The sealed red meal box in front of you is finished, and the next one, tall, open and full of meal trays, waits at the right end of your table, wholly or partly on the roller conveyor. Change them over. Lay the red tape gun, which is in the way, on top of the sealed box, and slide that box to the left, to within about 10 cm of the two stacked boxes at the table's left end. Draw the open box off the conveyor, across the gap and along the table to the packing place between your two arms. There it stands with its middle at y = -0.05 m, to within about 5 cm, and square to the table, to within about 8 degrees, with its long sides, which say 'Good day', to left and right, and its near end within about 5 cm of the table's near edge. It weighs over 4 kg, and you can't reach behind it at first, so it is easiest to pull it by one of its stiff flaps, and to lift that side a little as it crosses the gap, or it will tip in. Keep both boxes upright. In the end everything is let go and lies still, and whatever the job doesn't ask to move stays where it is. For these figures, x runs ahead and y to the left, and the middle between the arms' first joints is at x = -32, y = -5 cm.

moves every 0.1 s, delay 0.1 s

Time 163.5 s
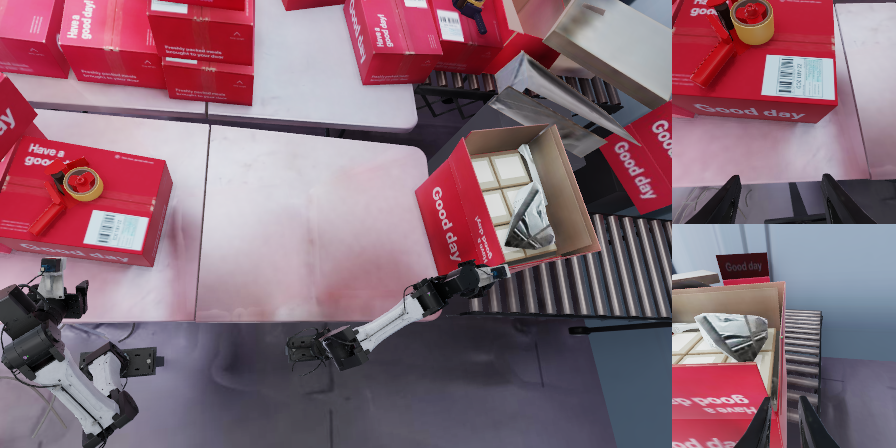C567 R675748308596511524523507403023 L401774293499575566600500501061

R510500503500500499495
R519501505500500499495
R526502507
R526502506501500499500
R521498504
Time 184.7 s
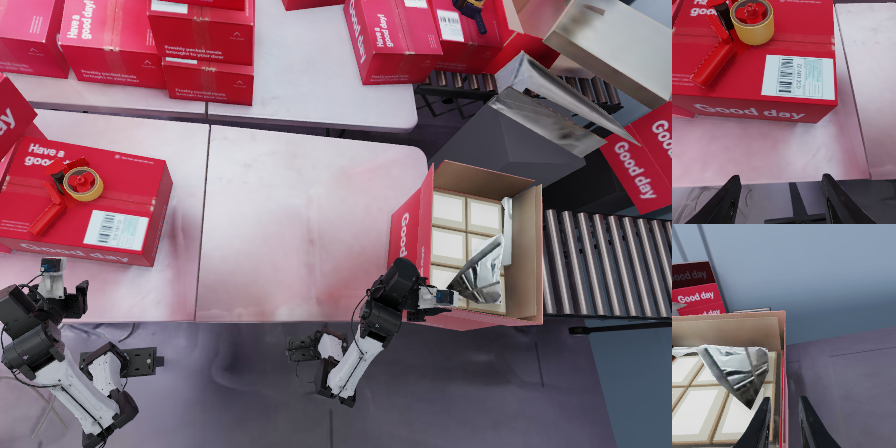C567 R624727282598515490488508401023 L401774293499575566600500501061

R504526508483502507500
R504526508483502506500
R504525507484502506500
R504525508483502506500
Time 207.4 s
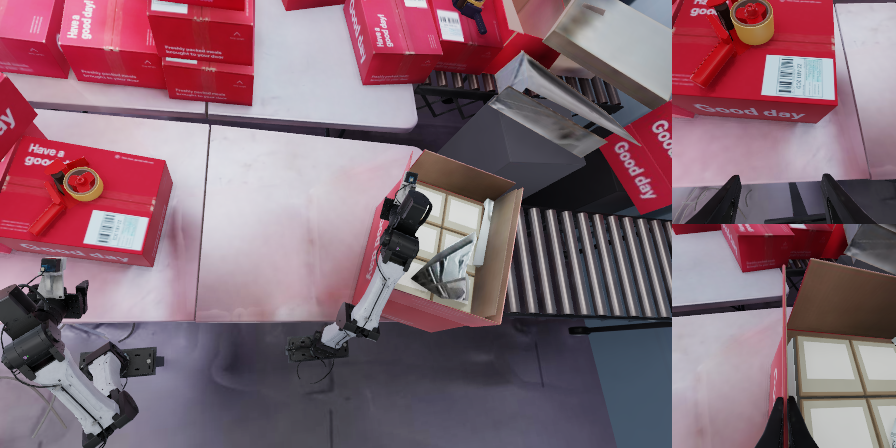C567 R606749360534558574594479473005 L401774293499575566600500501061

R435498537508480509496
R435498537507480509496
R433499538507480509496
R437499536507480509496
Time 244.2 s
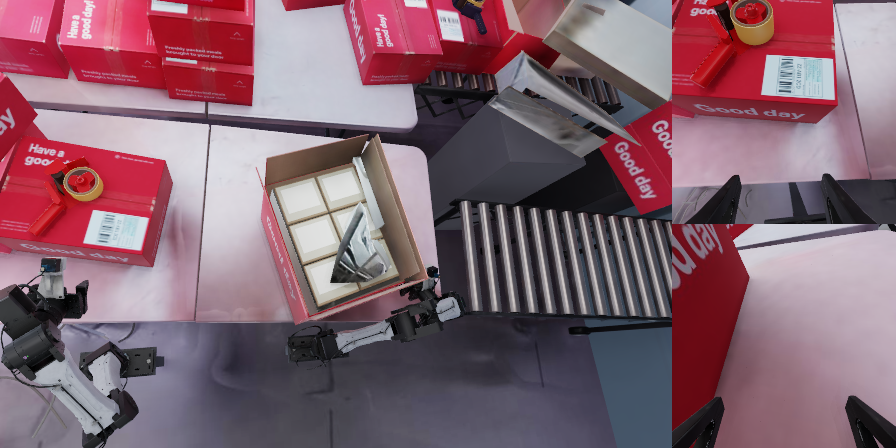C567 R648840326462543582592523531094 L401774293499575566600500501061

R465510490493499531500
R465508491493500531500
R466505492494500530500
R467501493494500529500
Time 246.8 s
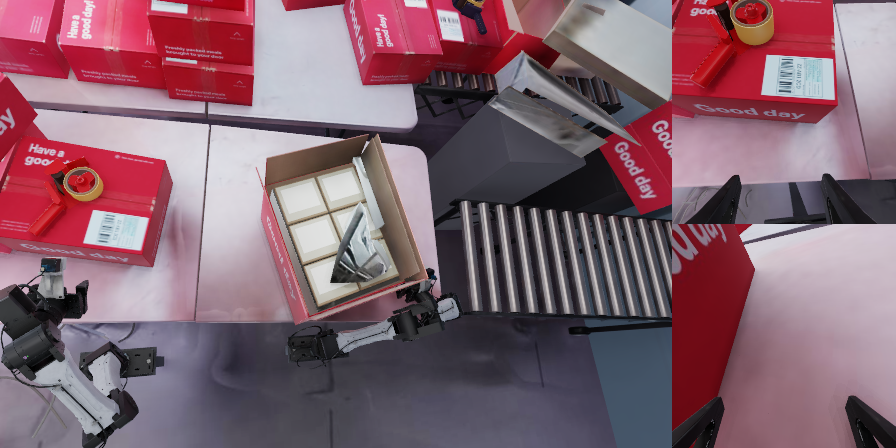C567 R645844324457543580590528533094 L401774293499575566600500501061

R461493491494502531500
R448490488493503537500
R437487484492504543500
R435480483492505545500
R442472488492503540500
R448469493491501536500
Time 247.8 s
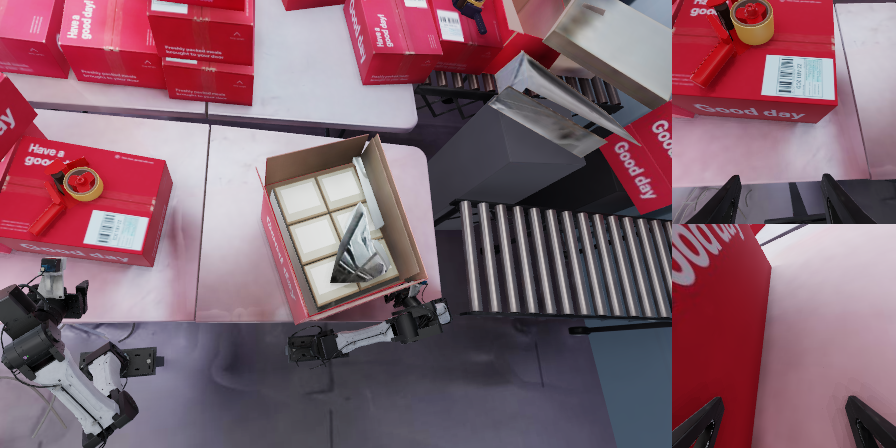C567 R634847319453539579585543530094 L401774293499575566600500501061

R432471494485495546500
R432472494484495548500
R432472494484495549500
R432472494484495548500
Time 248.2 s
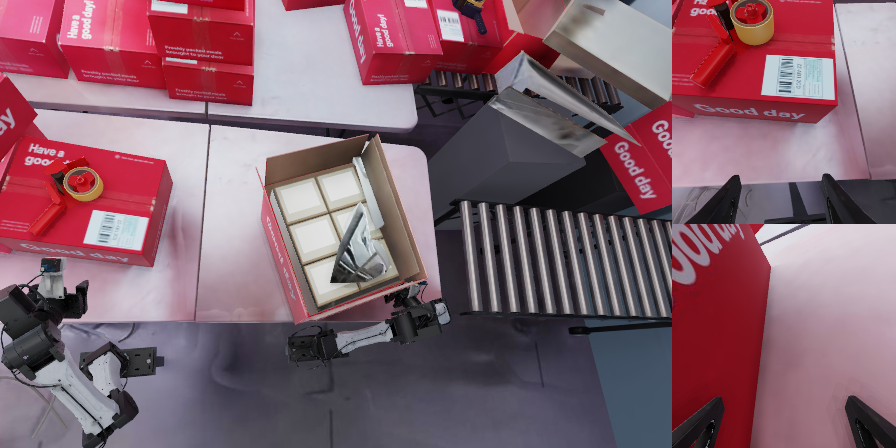C567 R634846319454539579586541530094 L401774293499575566600500501061

R432472494484495548500
R432472494484495549500
R432472494484495549500
R432472494484495548500
R432472494484495548500
R432472494484495549500
R432472494484495549500
R432472494484495549500
R500500500500500500500
hold
R496499500
R487494499498500510500
R481491498497500515500
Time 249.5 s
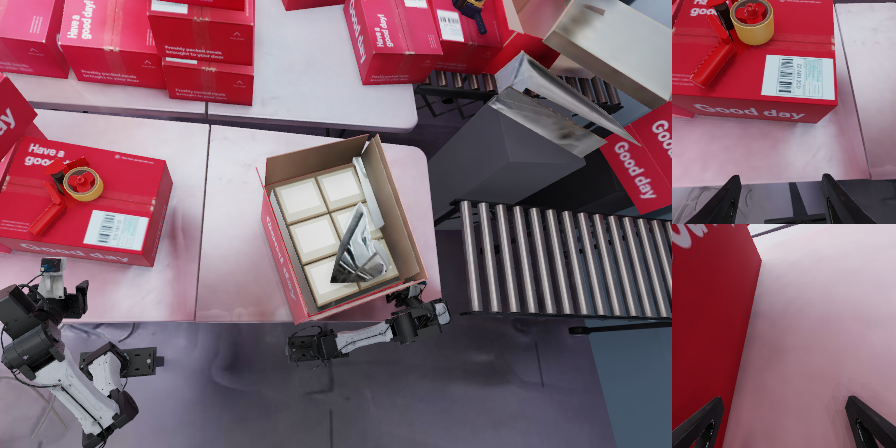C567 R638849320458543580590530531094 L401774293499575566600500501061

R478489497497500517500
R477489497497500518500
R476488497496500519500
R476488497496500519500
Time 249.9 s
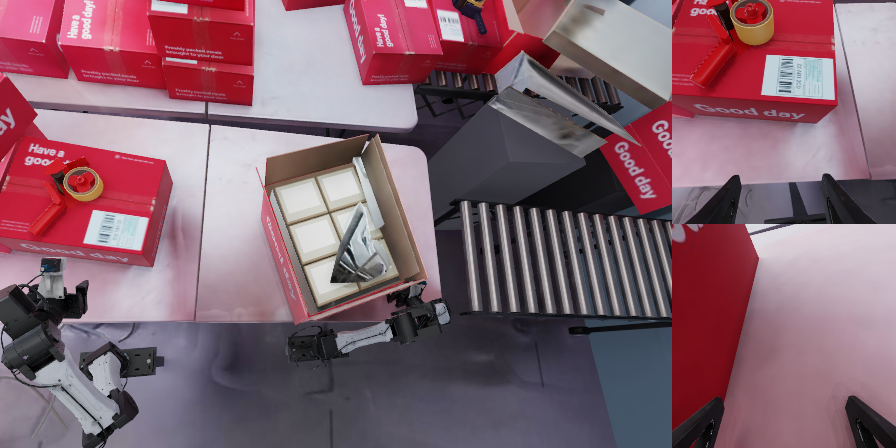C567 R639850320459543580591527531094 L401774293499575566600500501061

R476488497496500519500
R476488497497500519500
R476488497497500519500
R476488497497500519500
R476488497497500519500
R475488497496500519500
R476488497496500519500
R476488497496500519500
R476488496496500519500
R477488496496500519500
R472478495499503525500
R468469494502505530500
R464460493505507534500
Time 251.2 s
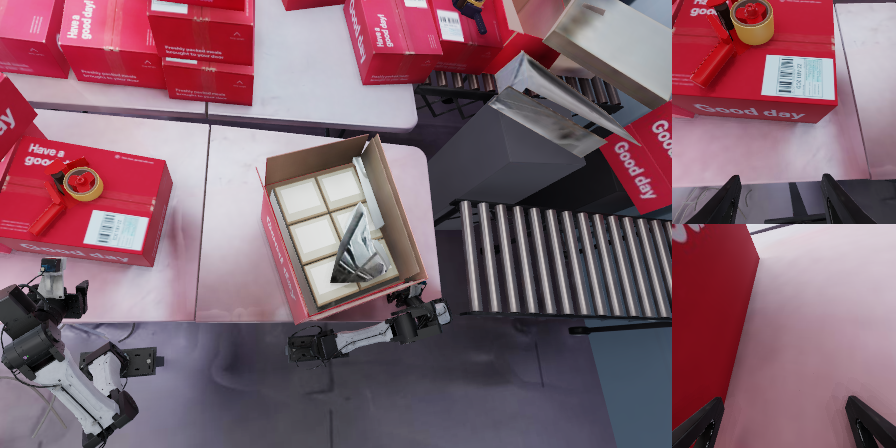C567 R638849320459543580591528532094 L401774293499575566600500501061

R462453493507509537500
R464457493505508533500
R468462495503506528500
R468467496500504526500
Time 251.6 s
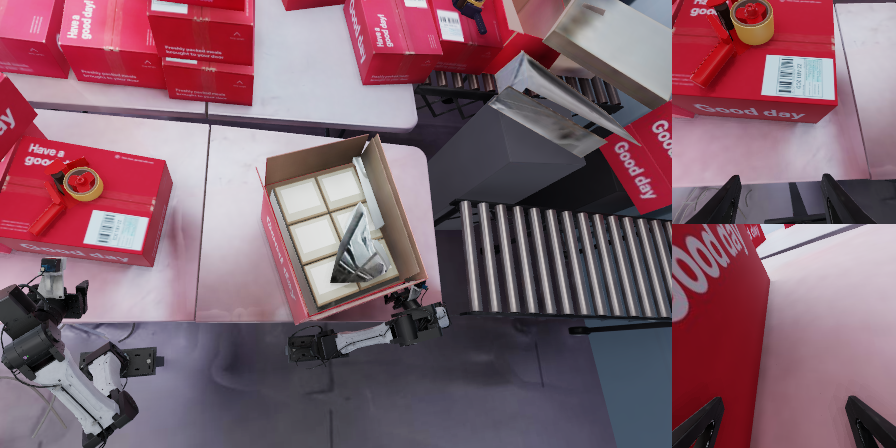C567 R634844318458533585588536529094 L401774293499575566600500501061

R466471496498503526500
R463473496497502528500
R461475495496501529500
R461476496496501531500
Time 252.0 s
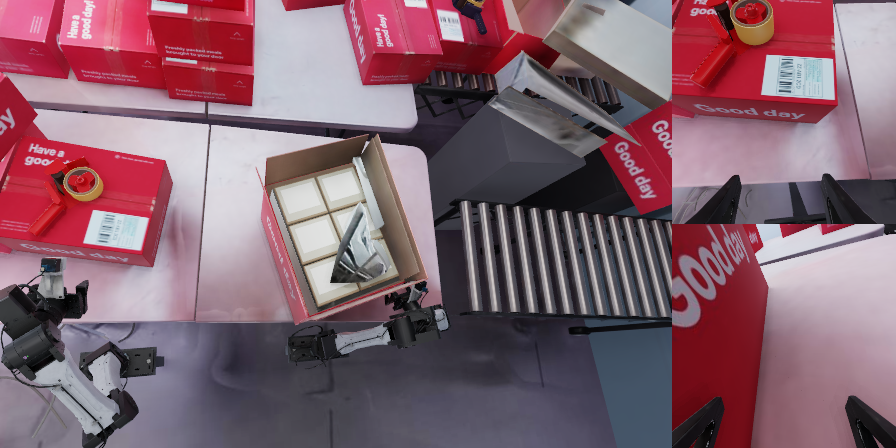C567 R635841318462531587591531529094 L401774293499575566600500501061

R461478496495501533500
R461478496494500534500
R461479496494500534500
R461479496494500534500
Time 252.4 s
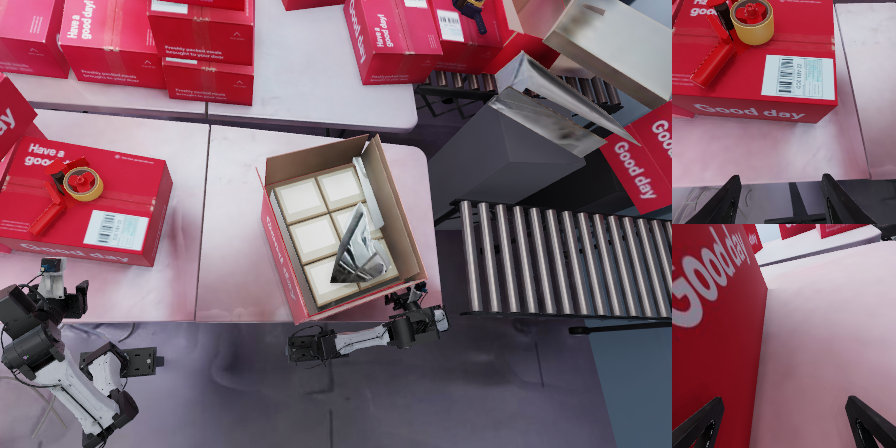C567 R635841318463531588592528529094 L401774293499575566600500501061

R461479496494500534500
R461479496494500534500
R461479496494500535500
R461479496494500535500
R461479496494500535500
R461479496494500535500
R461479496493500535500
R453481496490497539500
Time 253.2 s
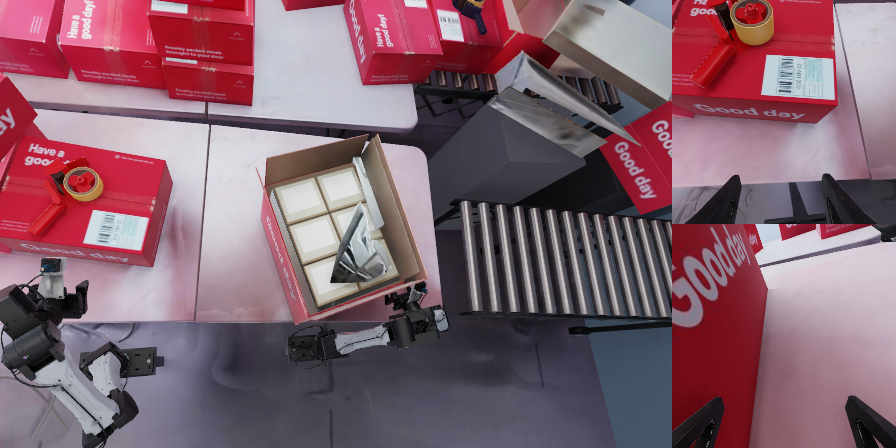C567 R635841318463530588592527529094 L401774293499575566600500501061

R444483496488493544500
R436486496485489548500
R429488495482486553500
R426487494481487554500
R427486493482489553500
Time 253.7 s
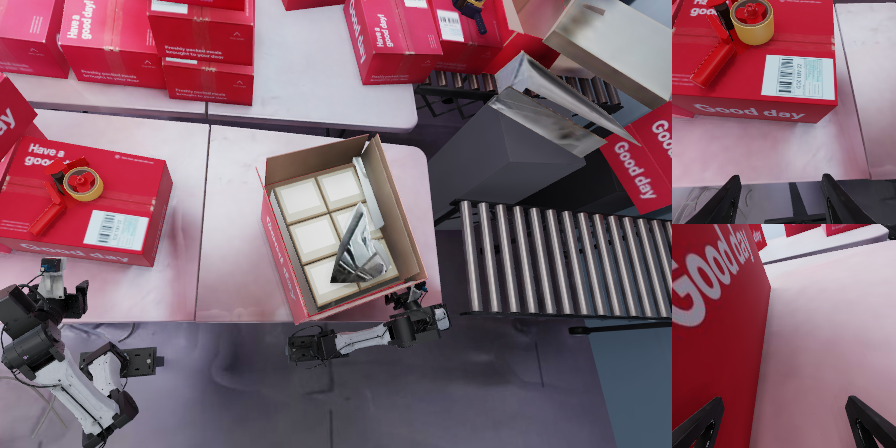C567 R634841318460531586591528532094 L401774293499575566600500501061

R430484494483490550500
R426484493482489550500
R426484493482489550500
R427484493482489550500
R427484493482489550500
R426484493482489550500
R426484493482489550500
R427484493482489550500
R427484493482489550500
R427484493482489550500
R427484493482489550500
R427484493482489550500
R427484493482489550500
R427484493482489550500
R427484493482489550500
R500500500500500500500
hold
R496500500
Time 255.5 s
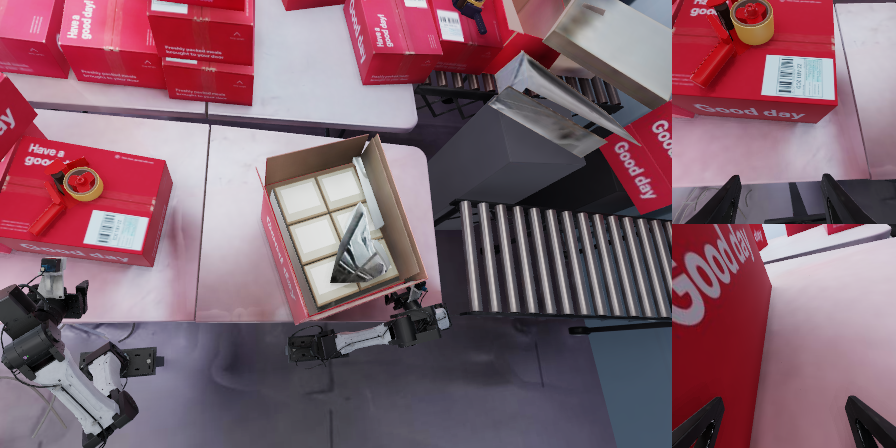C567 R635842318460532586591526532094 L401774293499575566600500501061

R489495499498500509500
R485493498498500513500
R483492498497500515500
R481491498497500516500
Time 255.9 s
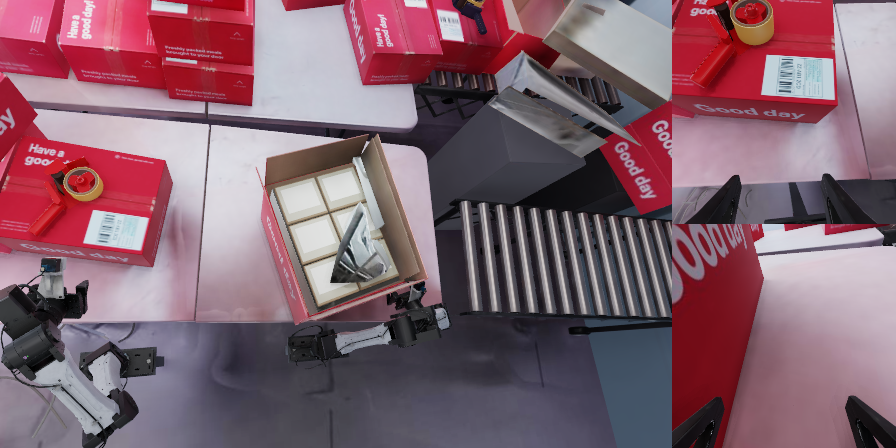C567 R638844319463534586593517533094 L401774293499575566600500501061

R481491498497500517500
R481490497497500517500
R480490497497500518500
R481485496500505523500
R481479495503510528500
R480474495506515534500
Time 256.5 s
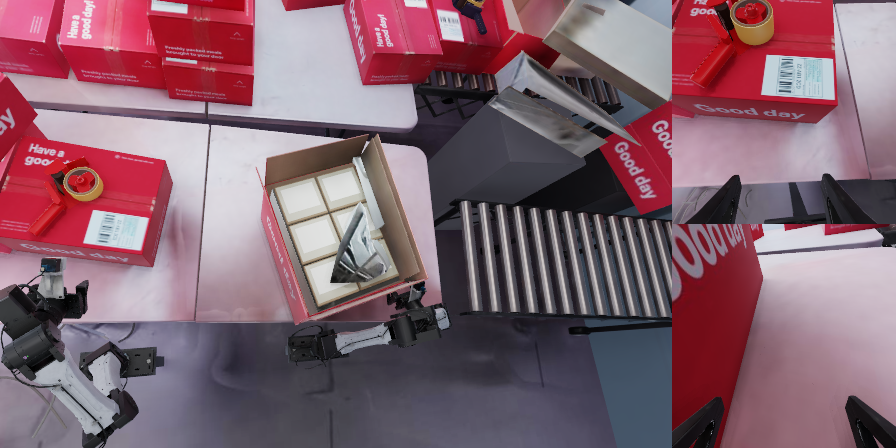C567 R638844319463534587593516533094 L401774293499575566600500501061

R482469494508518537500
R486465495510520537500
R489464496511520536500
R482471499507514533500
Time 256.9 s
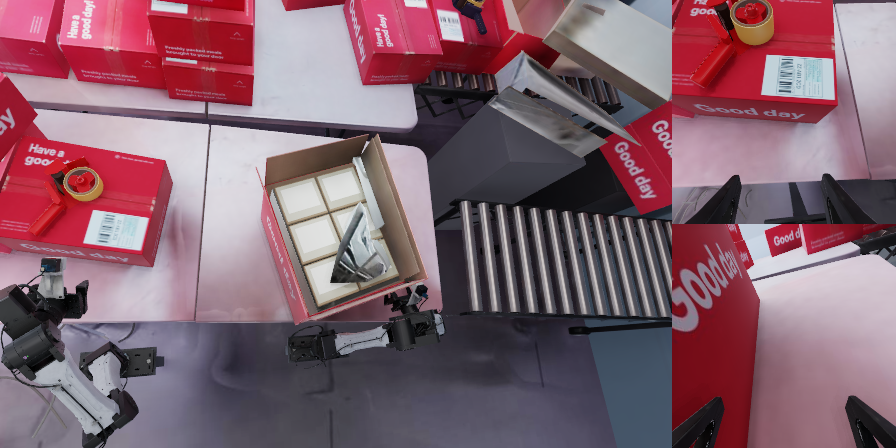C567 R636840317472522593593530521094 L401774293499575566600500501061

R475478502503508532500
R469485504500502532500
R462488505499499534500
R455489506498498536500
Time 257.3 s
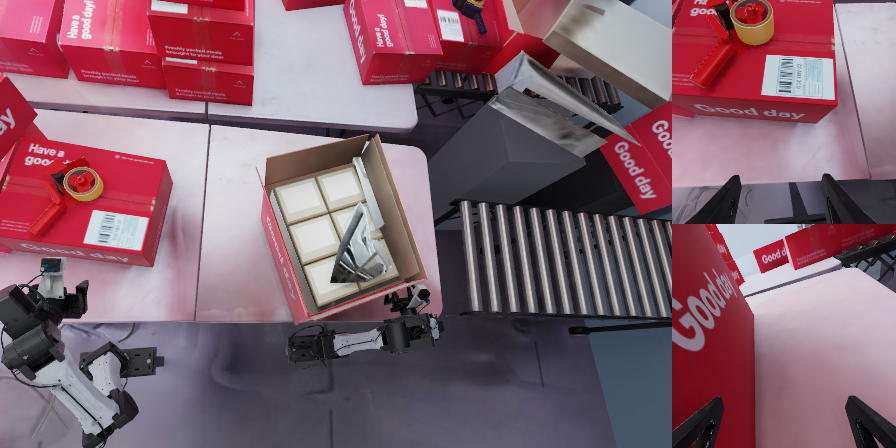C567 R637836316479518596593533514094 L401774293499575566600500501061

R448490507496497539500
R442491507495496541500
R436491508494495544500
R433492507493494545500
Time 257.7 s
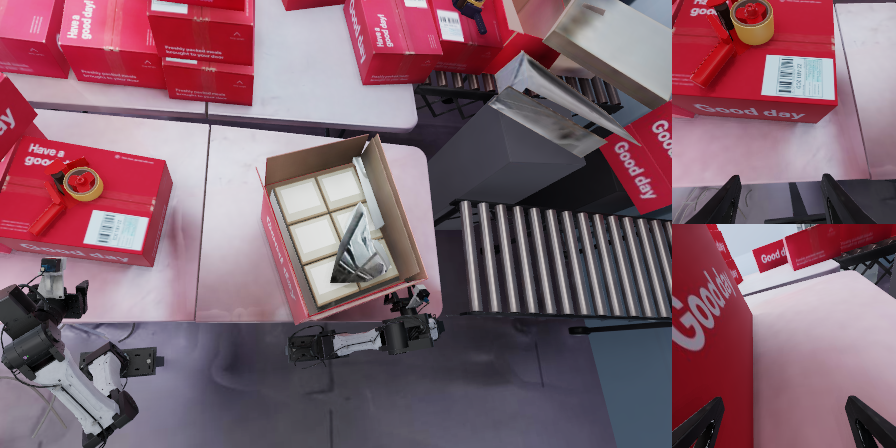C567 R637836315481519596595529513094 L401774293499575566600500501061

R430493505493494546500
R427494503492493547500
R428494504493493547500
R426494502492493548500
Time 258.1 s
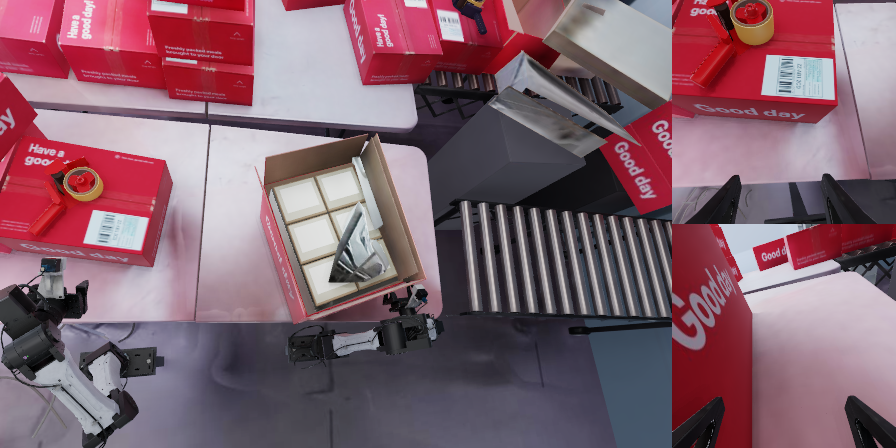C567 R636836315481519596595527514093 L401774293499575566600500501061

R427494502492493548500
R428495502492494549500
R425496501491493550500
R427496501491493550500
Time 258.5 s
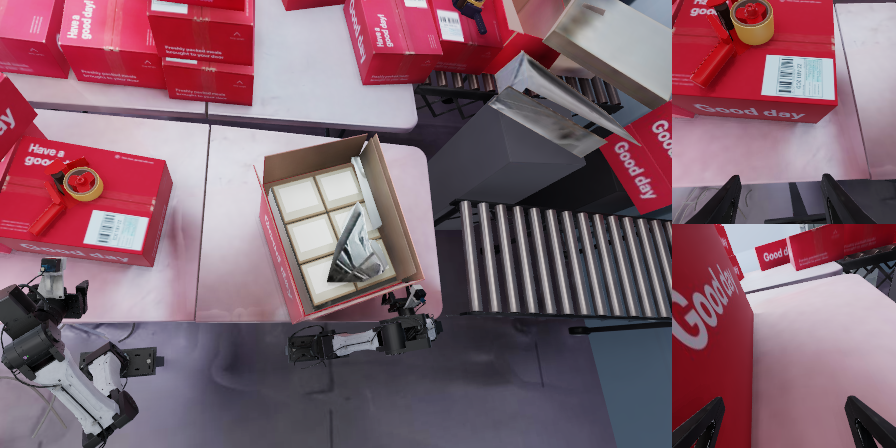C567 R634835315480519596596525515093 L401774293499575566600500501061

R428496502491493550500
R425496500490493549500
R427496500490493549500
R428496501490493549500
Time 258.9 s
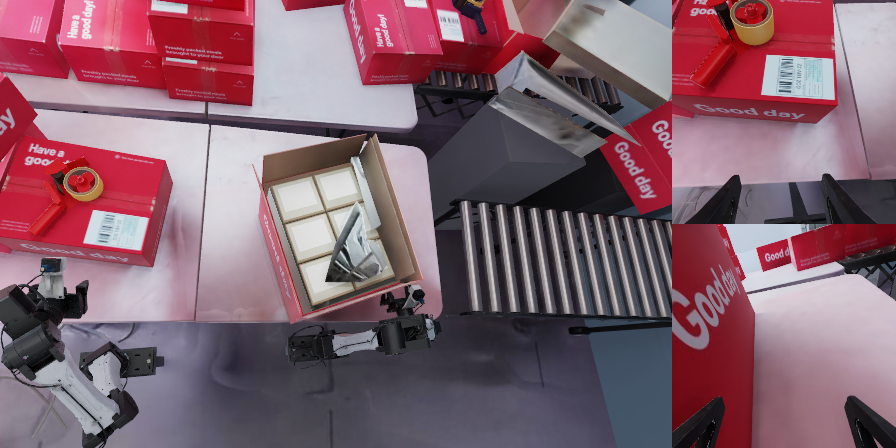C567 R633835315480518596596525515093 L401774293499575566600500501061

R426496499489493549500
R428496500489493549500
R428497500489493549500
R427496499489493550500
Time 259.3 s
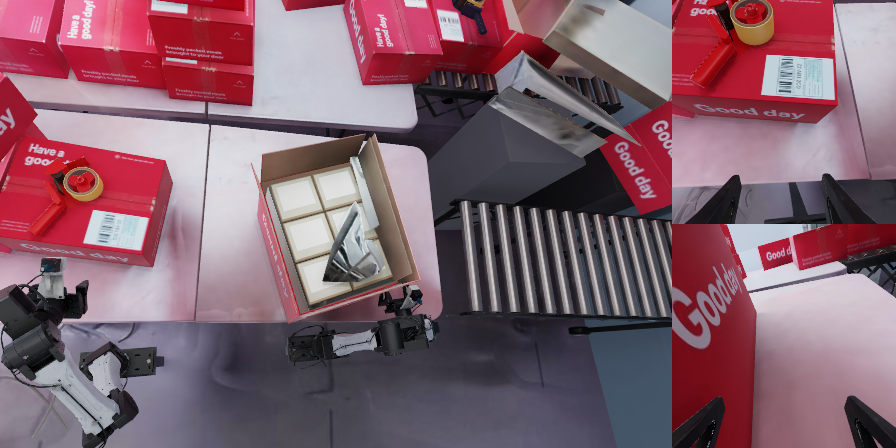C567 R631835314480519596596524515093 L401774293499575566600500501061

R428496499489493549500
R428496499489493549500
R425496498489492549500
R426497498489492550500
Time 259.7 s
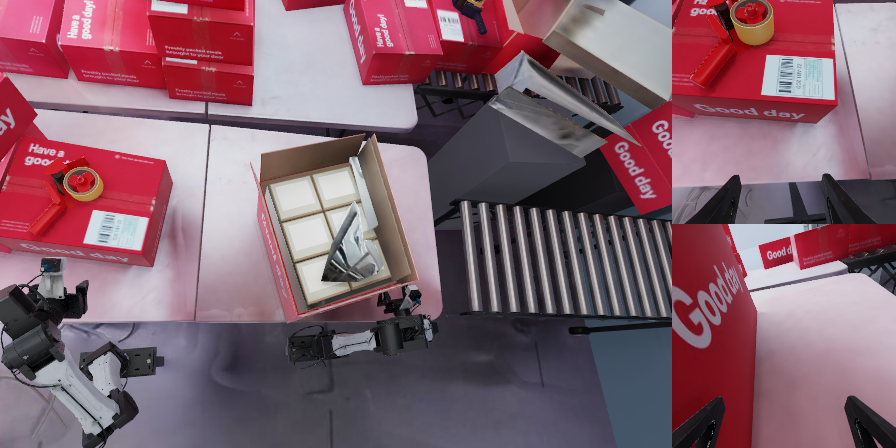C567 R630835314479519596596524516093 L401774293499575566600500501061

R427496498489493550500
R429497499489493550500
R425497497489492550500
R426497497488492550500
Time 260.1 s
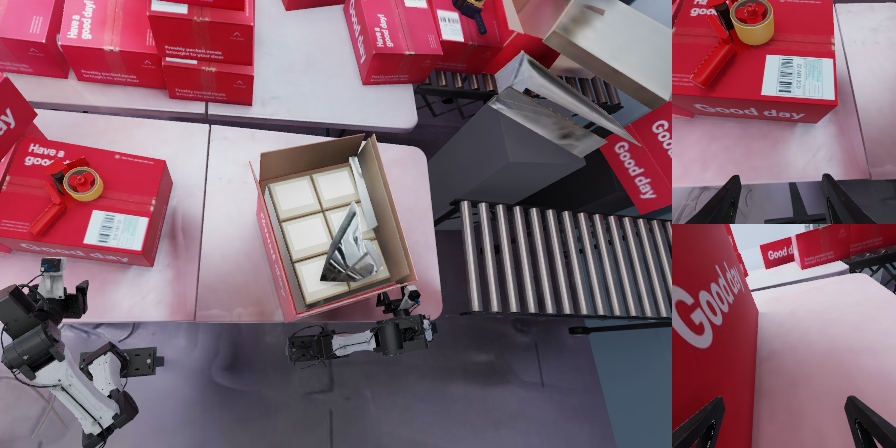C567 R629835314479519596596523516093 L401774293499575566600500501061

R426497498488492550500
R428497498488493550500
R425497497488492550500
R426497497488492549500
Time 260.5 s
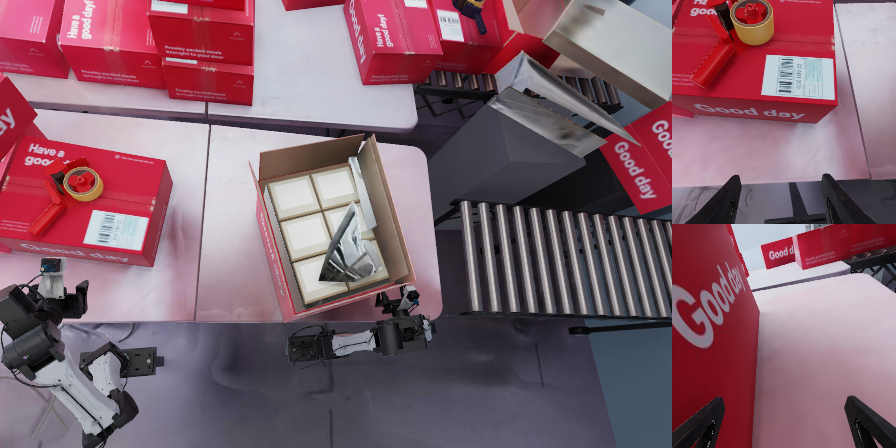C567 R628835314479519596596524516093 L401774293499575566600500501061

R427497497488492549500
R428496498488492549500
R425496496488491549500
R425496496488491549500
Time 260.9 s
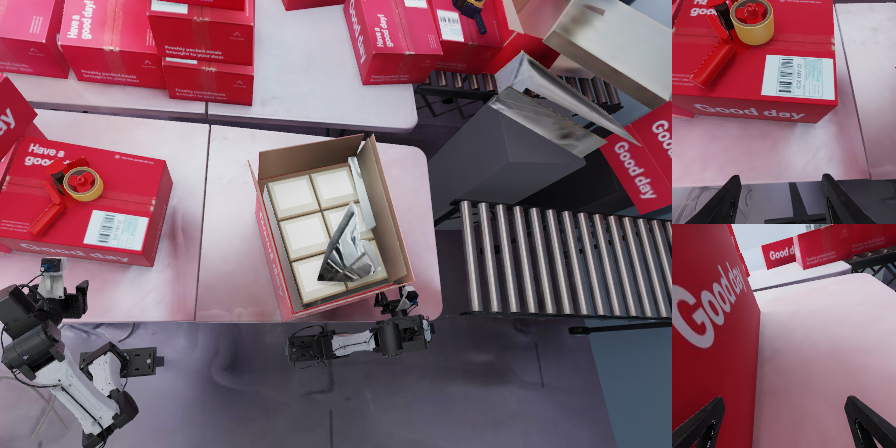C567 R627835313479519596596524517093 L401774293499575566600500501061

R426496497488491549500
R428496497487492550500
R425496496487491549500
R425496496487491549500
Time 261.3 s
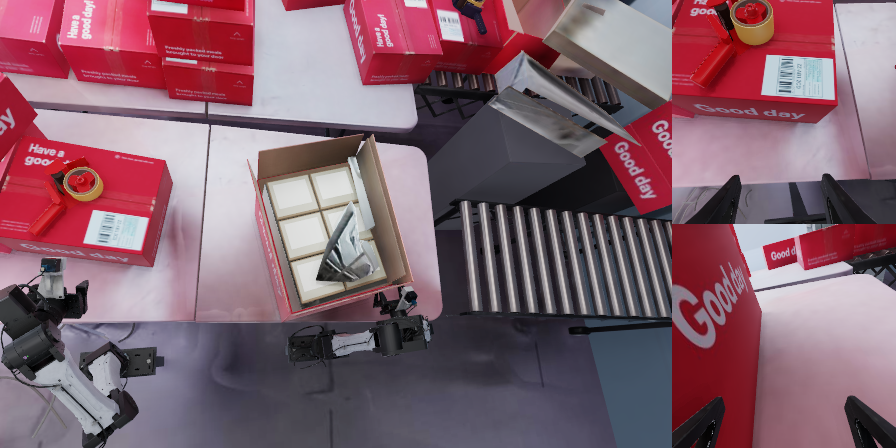C567 R626835313478518596596523517093 L401774293499575566600500501061

R426496496487491549500
R428496496487491549500
R425496495487491549500
R425496495487491549500
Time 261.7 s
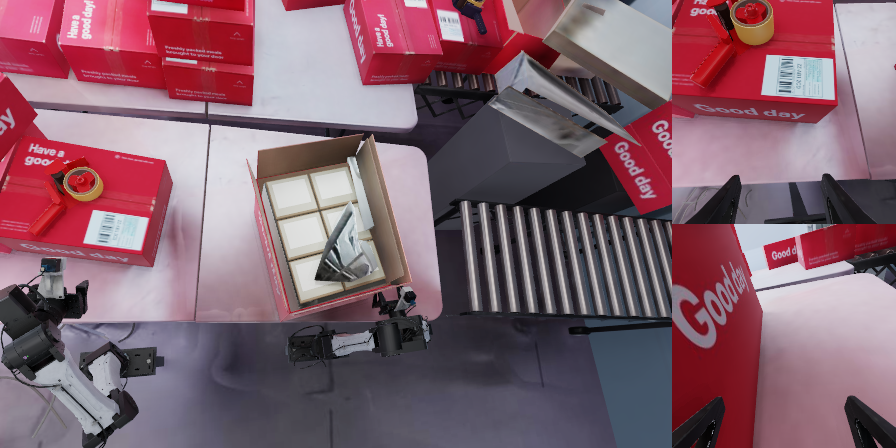C567 R625835313478518596596524517093 L401774293499575566600500501061

R426496496487491549500
R427496496487491548500
R425495495487490548500
R425495495487490548500
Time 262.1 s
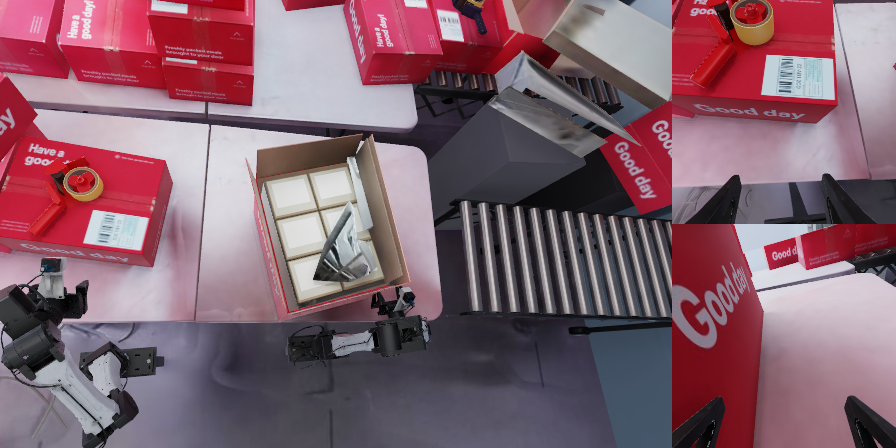C567 R624835312478518596596524517093 L401774293499575566600500501061

R426496495487490548500
R427496496487490548500
R428495496487490548500
R424495494486490548500
